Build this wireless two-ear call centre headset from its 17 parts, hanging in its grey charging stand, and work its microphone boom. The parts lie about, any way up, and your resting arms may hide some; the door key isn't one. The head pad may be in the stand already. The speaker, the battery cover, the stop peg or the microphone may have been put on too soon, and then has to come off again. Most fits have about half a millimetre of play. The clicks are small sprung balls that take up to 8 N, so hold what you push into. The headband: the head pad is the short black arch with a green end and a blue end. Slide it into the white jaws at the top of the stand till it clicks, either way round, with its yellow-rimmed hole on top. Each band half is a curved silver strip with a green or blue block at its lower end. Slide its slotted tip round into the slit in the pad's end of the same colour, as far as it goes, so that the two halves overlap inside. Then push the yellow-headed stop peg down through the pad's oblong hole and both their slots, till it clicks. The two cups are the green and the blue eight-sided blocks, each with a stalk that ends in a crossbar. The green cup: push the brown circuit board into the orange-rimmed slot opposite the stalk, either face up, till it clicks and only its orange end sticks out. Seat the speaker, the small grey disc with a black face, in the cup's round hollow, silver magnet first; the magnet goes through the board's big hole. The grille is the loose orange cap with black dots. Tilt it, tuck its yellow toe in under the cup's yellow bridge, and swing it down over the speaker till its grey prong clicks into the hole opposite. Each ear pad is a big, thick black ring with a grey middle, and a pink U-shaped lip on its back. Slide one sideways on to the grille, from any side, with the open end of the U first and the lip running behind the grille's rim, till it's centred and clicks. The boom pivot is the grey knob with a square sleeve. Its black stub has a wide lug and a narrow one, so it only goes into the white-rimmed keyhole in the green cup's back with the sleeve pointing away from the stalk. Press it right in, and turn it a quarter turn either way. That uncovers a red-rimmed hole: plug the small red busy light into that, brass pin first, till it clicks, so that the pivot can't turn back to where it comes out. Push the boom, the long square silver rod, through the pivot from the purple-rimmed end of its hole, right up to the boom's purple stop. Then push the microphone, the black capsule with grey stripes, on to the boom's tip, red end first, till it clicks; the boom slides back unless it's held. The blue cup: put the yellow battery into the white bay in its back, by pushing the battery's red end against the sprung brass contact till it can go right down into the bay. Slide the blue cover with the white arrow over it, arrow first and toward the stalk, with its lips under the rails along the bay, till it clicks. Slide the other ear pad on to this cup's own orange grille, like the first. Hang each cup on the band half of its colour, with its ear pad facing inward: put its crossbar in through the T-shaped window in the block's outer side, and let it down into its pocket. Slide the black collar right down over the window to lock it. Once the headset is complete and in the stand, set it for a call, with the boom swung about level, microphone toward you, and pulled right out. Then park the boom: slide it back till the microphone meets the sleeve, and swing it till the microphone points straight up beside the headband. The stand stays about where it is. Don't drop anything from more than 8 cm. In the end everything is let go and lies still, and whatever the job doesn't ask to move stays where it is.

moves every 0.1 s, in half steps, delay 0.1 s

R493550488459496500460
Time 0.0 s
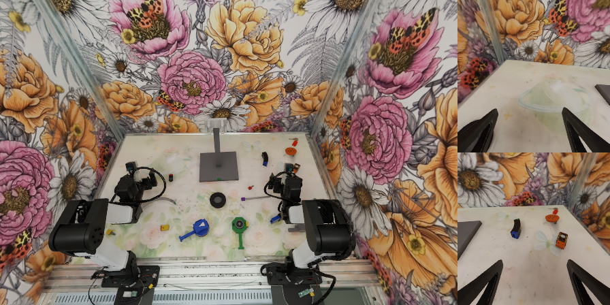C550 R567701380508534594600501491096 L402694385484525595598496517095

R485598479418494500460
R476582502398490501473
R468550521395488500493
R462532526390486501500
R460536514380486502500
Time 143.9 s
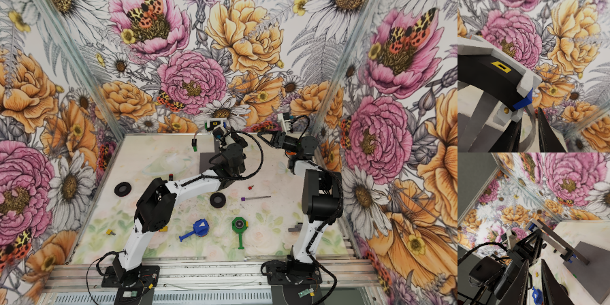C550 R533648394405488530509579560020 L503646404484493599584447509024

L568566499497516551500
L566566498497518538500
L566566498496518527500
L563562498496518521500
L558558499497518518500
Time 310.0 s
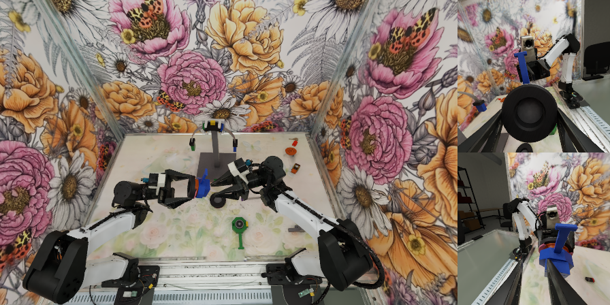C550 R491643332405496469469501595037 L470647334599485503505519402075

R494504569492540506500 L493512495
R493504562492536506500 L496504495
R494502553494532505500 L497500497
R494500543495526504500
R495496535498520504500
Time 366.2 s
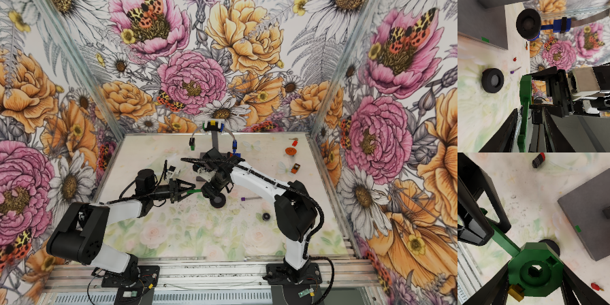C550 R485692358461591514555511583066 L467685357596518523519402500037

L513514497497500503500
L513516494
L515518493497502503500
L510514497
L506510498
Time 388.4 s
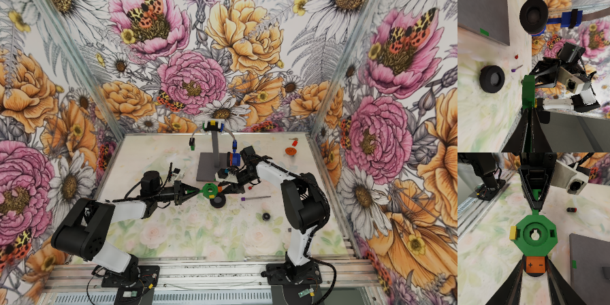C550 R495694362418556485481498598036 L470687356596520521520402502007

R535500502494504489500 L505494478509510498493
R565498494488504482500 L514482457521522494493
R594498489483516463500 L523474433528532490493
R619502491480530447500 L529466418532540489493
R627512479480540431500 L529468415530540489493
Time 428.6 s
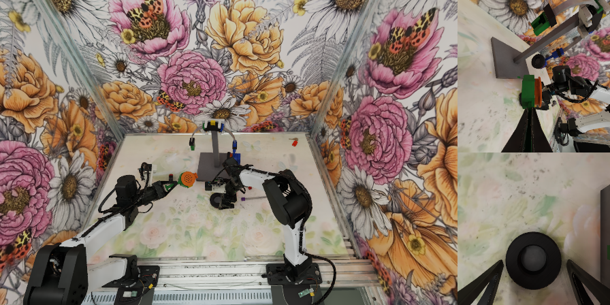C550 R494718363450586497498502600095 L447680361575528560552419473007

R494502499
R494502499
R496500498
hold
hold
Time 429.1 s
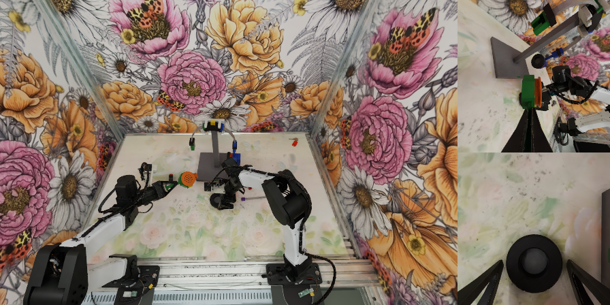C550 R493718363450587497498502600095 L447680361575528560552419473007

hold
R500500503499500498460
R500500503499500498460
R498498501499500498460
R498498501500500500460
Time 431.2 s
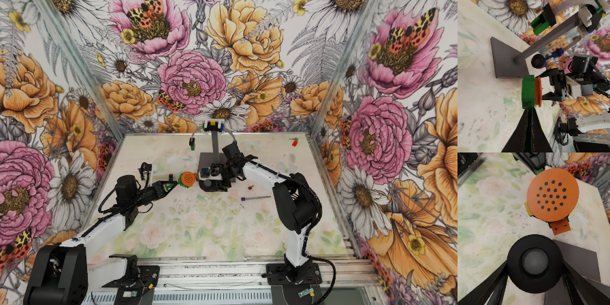C550 R480690372422563505483472594075 L447680361575528560552419473007

R457410517535484534490
R457440504523488522490
R468452498517490515490
R477460498513492513490
R484466500509494511490
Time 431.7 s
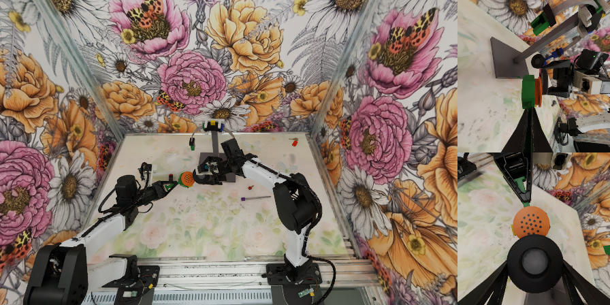C550 R475683375416554507481460590075 L447680361575528560552419473007

R490472500509494511490
R490472500509496511490
R490472500508496509490
R493476501506496508490
R496480498505496506490
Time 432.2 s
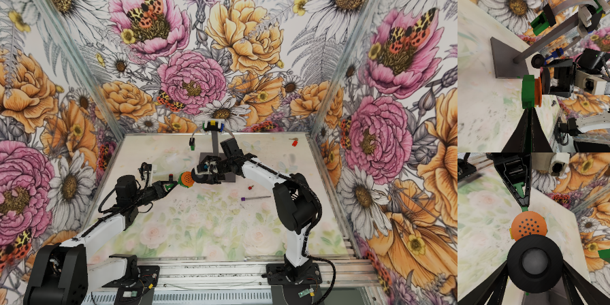C550 R474682375415552507482458589075 L447680361575528560552419473007

R496484498504498505490
R497486500
R500490500
R502492499
R502492499
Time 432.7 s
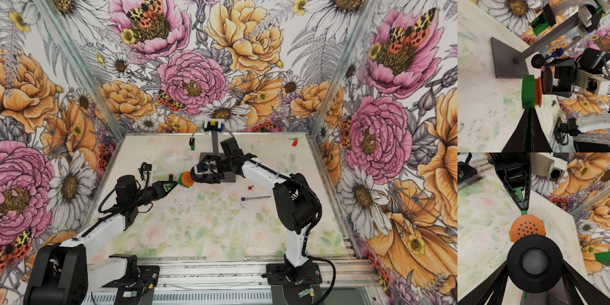C550 R473681375414551506481457588075 L447680361575528560552419473007

R502492499
R502492499
R502494499
hold
hold
hold
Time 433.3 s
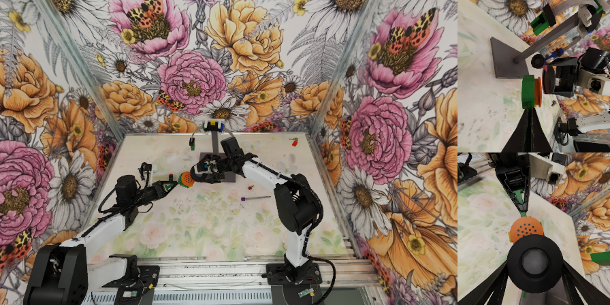C550 R474679375414550507482456588075 L447680361575528560552419473007

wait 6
R500506497502494496490
R502510493505490496490
R501512494506488495490
R501518494505486496490
R499518498502488496490
R497520503502490496490
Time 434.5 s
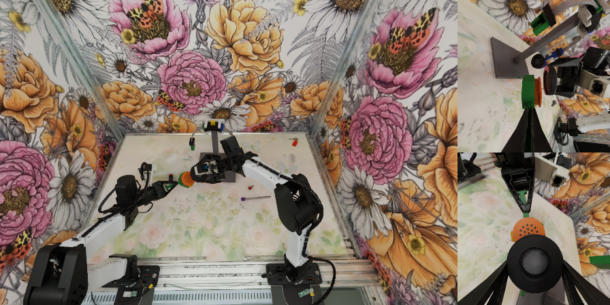C550 R473678374414551505477452585075 L447680361575528560552419473007

R497528505499494496490
R497536505495496497490
R497540505493496495490
R495538504493498495490
R495536504495498497490
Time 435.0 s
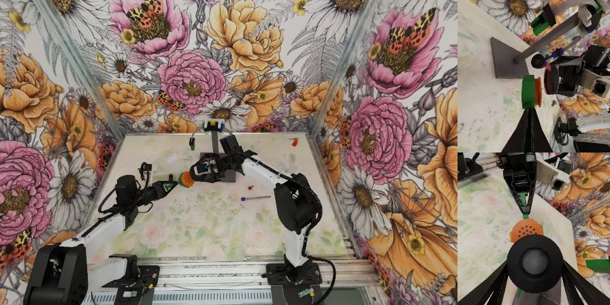C550 R473678375414551504475451583075 L447680361575528560552419473007

R495534504495498497490
R494536502495498497490
R493538503495498497490
R493536503495498497490
R494534505495498497490
R495532504
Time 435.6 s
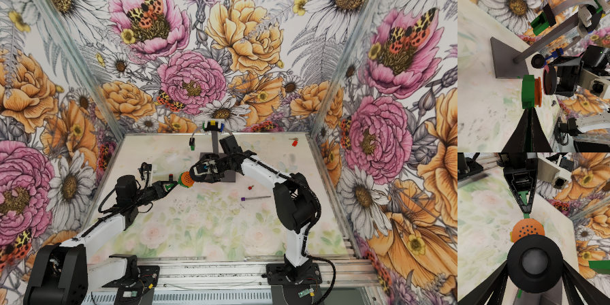C550 R473679375414551504474452584075 L447680361575528560552419473007

R495530504
R495530504
R495526504
R497514503
hold
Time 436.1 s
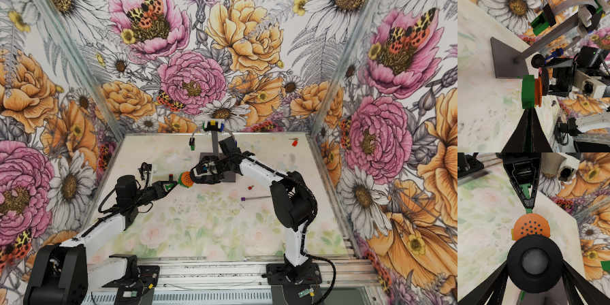C550 R472683375415553502473455585075 L447680361575528560552419473007

R498494501
R498496501
R500498500
hold
hold
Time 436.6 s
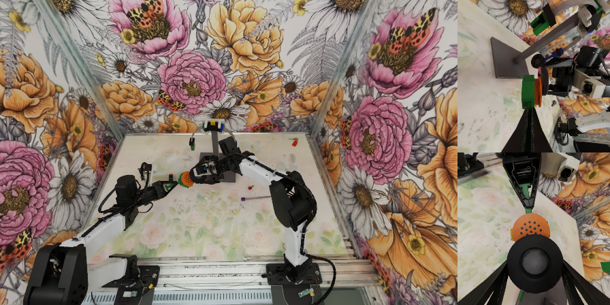C550 R472683375415552502473453584075 L447680361575528560552419473007

hold
R500502500
hold
R497504500
R497506500
R497506500498500501490
R497508500
R496510501
R497514500
R497514500
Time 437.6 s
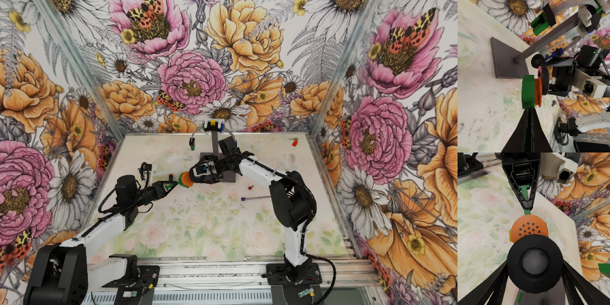C550 R471682376414551502473452584075 L447680361575528560552419473007

R496512498
R495512497 L502498499
R493512495 L502494499502502499493
R495514494495502497490 L503492497503504497493
R495514494495504497490 L504488499504504499493
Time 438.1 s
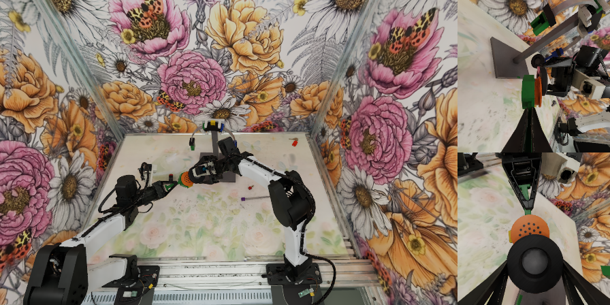C550 R470683375414551502473452583075 L447680361575528560552419473007

R495514494495504497490 L507488497506506498493
R496516495493504495490 L507486497506506498493
R502518499493504495490 L506486498506504498493
R502518499493506495490 L506486498506504498493
R502518499493504495490 L506486498506504498493
R502518499493504495490 L504486499506504498493
R502518499495504494490 L503486497506504498493
R502518499495504494490 L503486497506504498493
R502516499495504494490 L504486499504504499493
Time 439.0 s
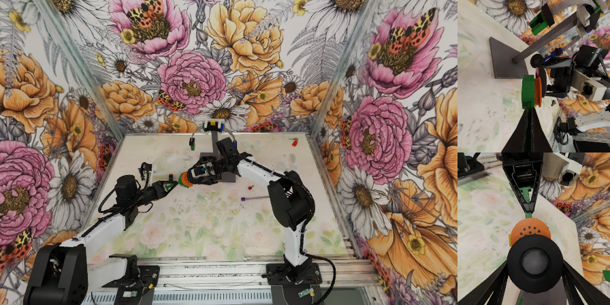C550 R469683375414551501473452584075 L447680360576527560551419472007

R502516499496504495490 L506488498504504499493
R502516499496504495490 L504488499504504499493
R504516499496504495490 L503488497
R504516499 L503488497
R503514497 L504488499
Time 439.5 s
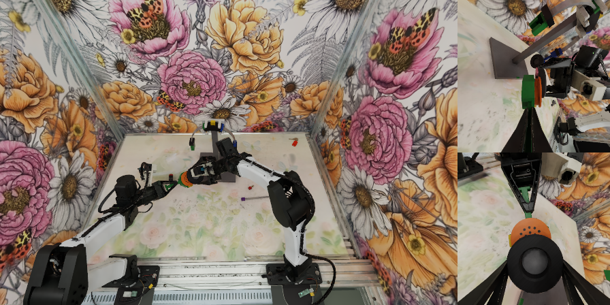C550 R469683375414551502474453584075 L447680361575527560551419472007

R503514497 L504488499
R503514497 L504488499
R503512497 L504488499
R503510497 L504488499504504499493
R504508499 L504486499506504498493
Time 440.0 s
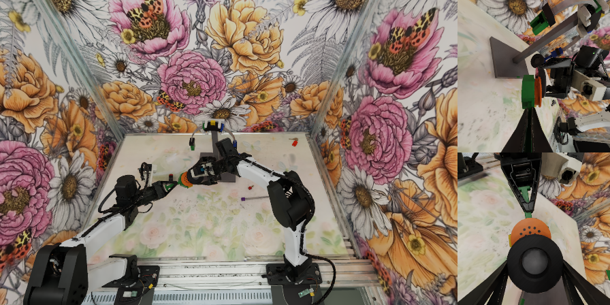C550 R469683374414551501474454585075 L447680360575528559552419473007

R504508499 L503486500506504498493
R504508499 L503486500506502498493
R500504497 L503488500
R499504496500500500490 L503490500
R498502494 L501490502
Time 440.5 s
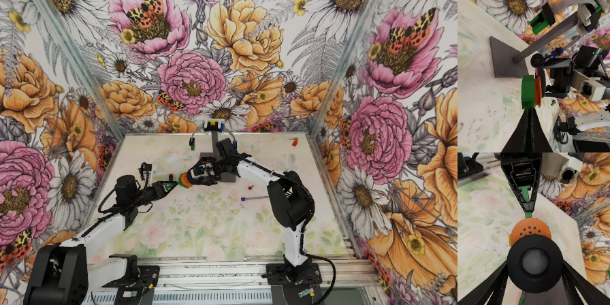C550 R469684374414551501474454585075 L447680360576528559551419472007

R497500493 L501492502504502499493
R495498491 L503492500
R496496488500498500490 L503492500502500499493
R493496488 L503494500
R491494486 L503494500
R490492485 L501494502
R489490483 L501494502
R486490480500496500490 L501496502
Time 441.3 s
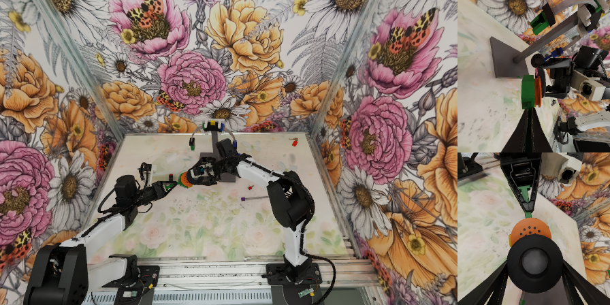C550 R469684374414551502475454585075 L447680360575528559552419472007

R485488479 L501496502
R484486477 L501498502500500500493
R480482475501494502490 L501500502
R479480474501494502490 L500502503498498501493
R477476472503492503490 L500504503
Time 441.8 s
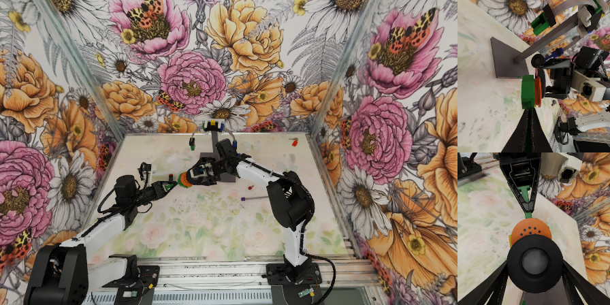C550 R468684374414551502475454585075 L446680361575528560552419473007

R480476475503492503490 L500504503
R483476475503494503490 L501504502
R484476477503494503490 L501504502
R485476479503494503490 L501504502
R485476479503494503490 L501504502
R485478479501494504490 L501504502
R485478479501494504490 L501504502
R485478479503494503490 L501504502
R486476480504494505490 L501504502
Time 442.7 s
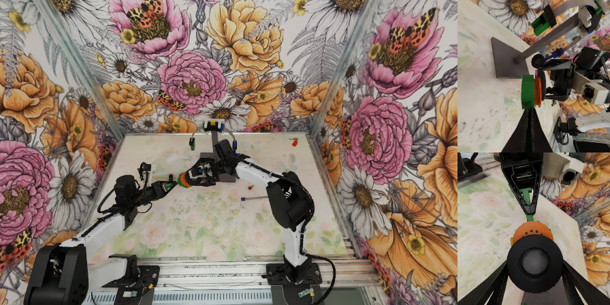C550 R467684373414551502475455585075 L446680361575528560552419473007

R486476480504494505490 L501504502
R486474480504494505490 L501504502
R485474479504494505490 L501504502
R485472479505494506490 L501504502
R485472479505494506490 L501504502
R485472479505494506490 L501504502
R485470479505492506490 L501504502
R484470477505492506490 L501504502
R484470477502492506490 L501504502
R484470477502492506490 L501504502
R484470477504492505490 L501504502
R484470477504494505490 L501504502
R484470477504494505490 L501504502
R484470477502492506490 L501504502
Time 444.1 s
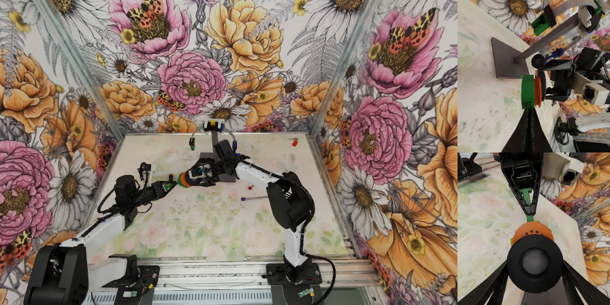C550 R467684373414552502475455586075 L446680361575528560552419473007

R484470477503492507490 L501504502
R484470477503492507490 L501504502
R484470477505492506490 L501504502
R481468477505492506490 L501504502
R479466474503492507490 L501506502497498500493
R477464472503490507490 L500506503
R476462470505490509490 L500506503
R474462467505490509490 L500508503
R472460466505488509490 L500508503496496501493
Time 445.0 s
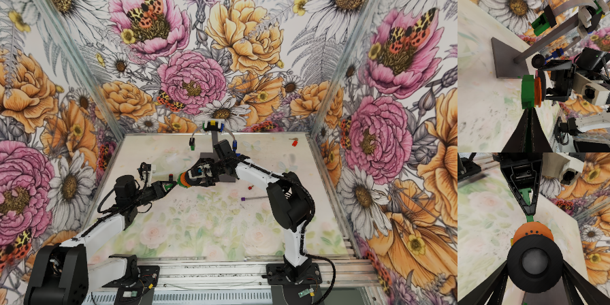C550 R467684373415552503476455586075 L446680361575528560552419473007

R471458464505488509490 L501510502
R470458463506486511490 L501510502
R471458464506486511490 L501510502
R472458466504486512490 L501510502
R476462468503488510490 L500510503
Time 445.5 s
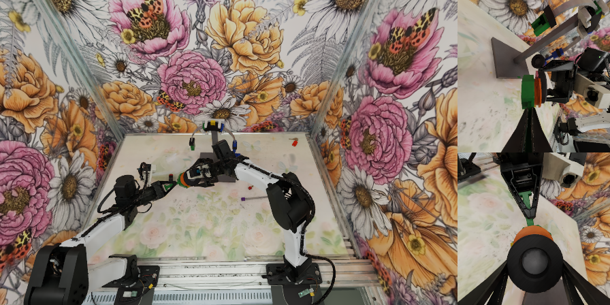C550 R466683372414551503475454585075 L446680361575528560552419473007

R479462471503488510490 L500510503
R479462471505488509490 L500510503
R480462472505488509490 L500510503
R480462472505488509490 L500510503
R480462472505488509490 L500510503
R478460469505488509490 L500512503496496501493
R476458468505488509490 L500512503494496502493
R474456465503488510490 L498514504494496502493
R471454464503486510490 L498516504494494502493
R470454463503486510490 L498516504494494502493
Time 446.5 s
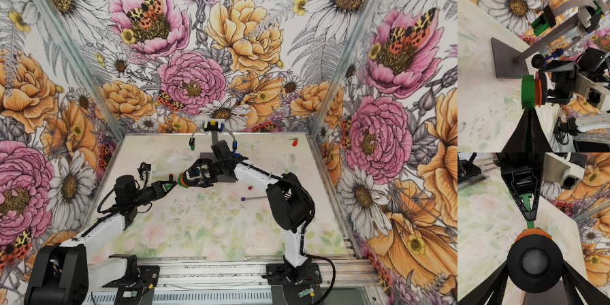C550 R465683371414551503476454586075 L446680361575528560552419473007

R469452461503486510490 L498518504493494503493
R469450461504486512490 L497518503493494503493
R469448461504486512490 L495518504493494503493
R471448461504484512490 L495518504493494503493
R473448463504484512490 L495520504493494503493
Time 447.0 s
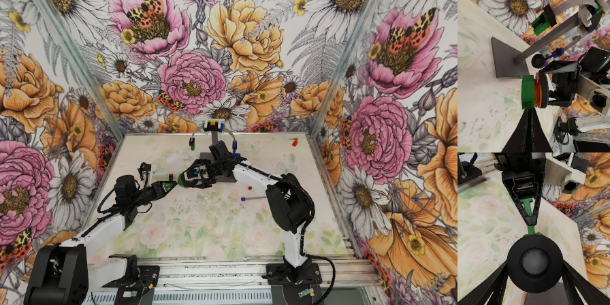C550 R464682370414551503475454585075 L446680360575528560552419473007

R471446461504484512490 L495520504493494503493
R471446461504484512490 L495520504493492503493
R474446462504484512490 L495520504491492502493
R477448465503486513490 L495520504491492502493
R479448468503486513490 L494520505493492503493
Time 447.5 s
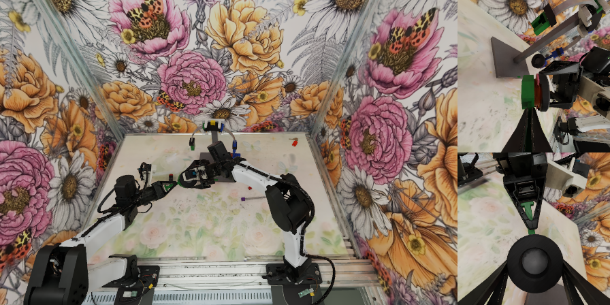C550 R462682369414551502474454585075 L446680360575528560552419473007

R479450468503486513490 L494520505493492503493
R479450468503486513490 L494520505493492503493
R479450468503486513490 L494520505493494503493
R479448468503486513490 L494520505493494503493
R479448468503486513490 L494520505493494503493
R487422487512490518490 L477558500476484509493
R493392508522494524490 L462596495463476515493
R492402506519494523516 L465588495464478513493
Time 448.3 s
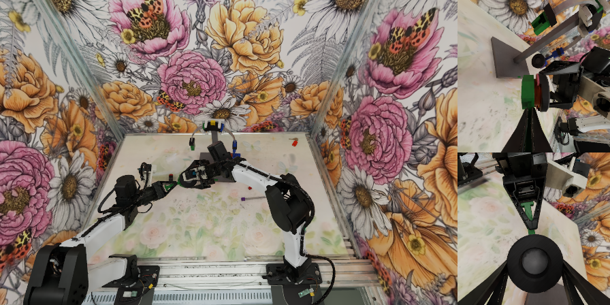C550 R463682369414551502475454585075 L446681360575528560552419473007

R494410505518494522516 L468582495468478511493
R494420505515496519515 L472572497472482510493
R495432504513496516500 L475562497476484509493
R521434501509498511500 L491550495502500522493
R547434495503498507500 L504540489529516536493
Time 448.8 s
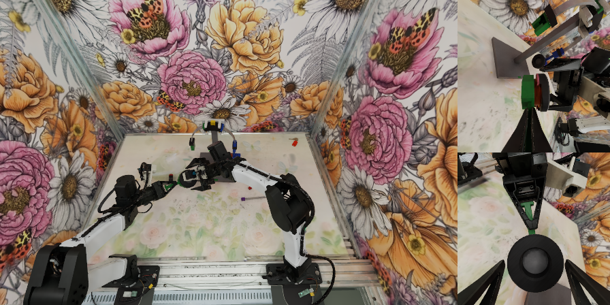C550 R463682369414552502475454585090 L447680361575528560553420471007

R589430508497512503500 L521538481549530545493
R619422522494526502500 L528542477559536550493
R637418533494538502500 L534550475563538549493
R642426532494544502500 L534558472563536549493
R642436519490546500500 L534562472565534545493
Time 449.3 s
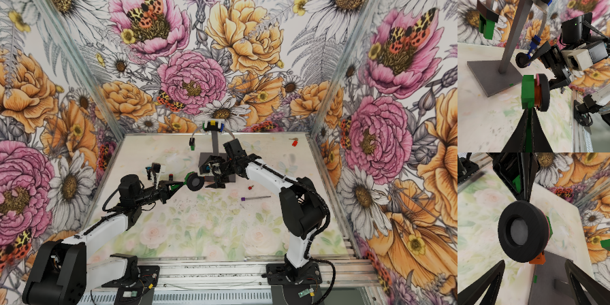C550 R485681373420559513489464593090 L457676356586519548551457425007

R641444512489548499500 L533564474566532544493
R641448502488550502506 L531568475567530541493
R641452494488552502506 L530572473567528541493
R641456484488554502500 L530572473569528537493
R639458478488556502500 L531574475569526534493
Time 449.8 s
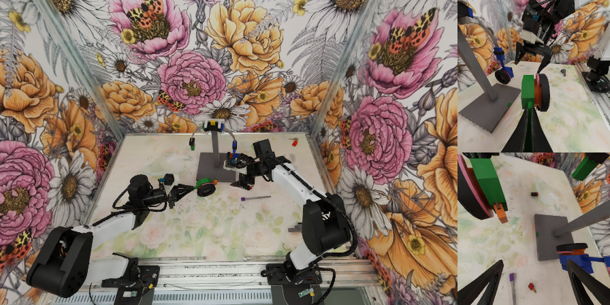C550 R519681371435569532524479595095 L469675347595512528525521405007

R634466466490558503500 L531574478569526531493
R632472457490560503500 L532572479570524529493
R627480446488560504500 L530568480571522525493
R621482443490562503500 L533566484574522522493
R615490432488564504500 L534566485574520518493
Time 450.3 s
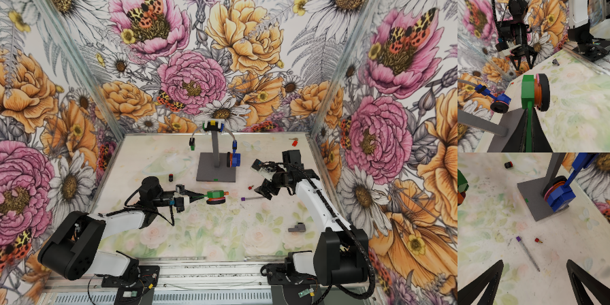C550 R544684361452576545558489581095 L478678340599508510502566425007

R609498425488564504500 L533566486572520516493
R600506417488568504500 L533568486568518514493
R593512412488568504500 L532570489563516514493
R581520406488570504500 L528572493548512512493
R577526404489572506500 L523576497536508512493
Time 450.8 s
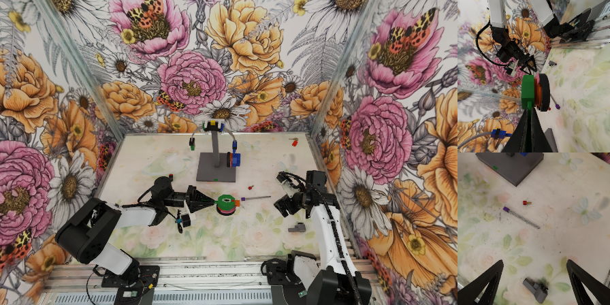C550 R565691341476584549588497547095 L488679334599505491493596473007

R566534403491574505500 L514576504517500515493
R558538407494576505500 L508576507504496517493
R543532426500564503500 L499574514489490519493
R536526445506552501500 L493574516481486521493
R521522472509532498500 L489576519475482523493
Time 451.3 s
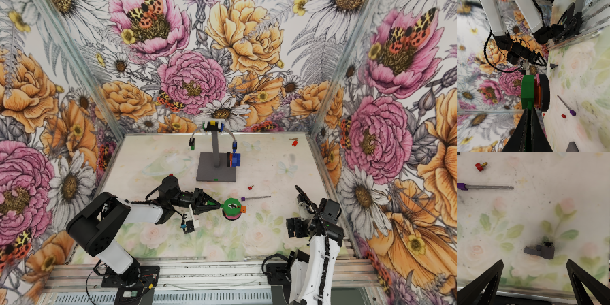C550 R575703320498589546600501502095 L492680332598504483495600493007

R511524488510518500500 L489574519474482521493
R504506505513506497500 L489574519472482523493
R505486516517502496500 L488574520472482523493
R510470525521502494500 L488570517472482523493
R510468525521502494500 L489562512475484520493
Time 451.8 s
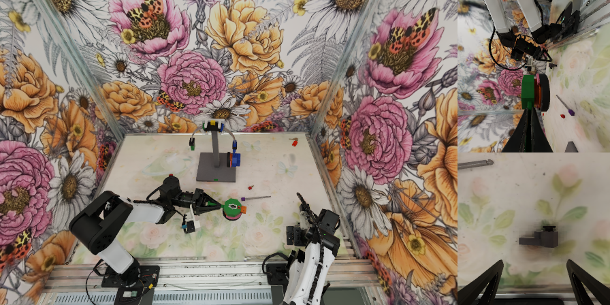C550 R575710315500591542600502495095 L492683333599506484493599491007

R510468525521500494500 L491550508477488516493
R510468525522500495500 L493534508482492512493
R507470525519500495500 L495520507488494507493
R504476520516498497500 L497510503491498505493
R503480516512496498500 L499504498
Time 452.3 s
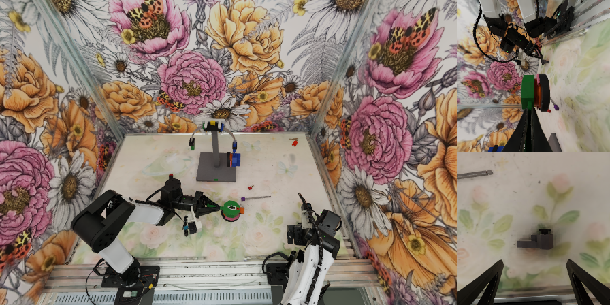C550 R576708317503588547600501493095 L491689334599512490487598482007

R500486510507498499500
R499490506 L500498497
R500496503 L500496497
L500496497
L500496497
